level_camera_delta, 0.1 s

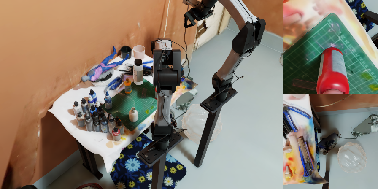R 248 716 1132, -30 90 33, 74 0 67, 92. L 82 926 906, -1 100 -1, 15 0 -99, 21. Camera 1018, 0 74 67, 100 0 0

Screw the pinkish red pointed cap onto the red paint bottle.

R500500500500500500501 L501525483489524497488
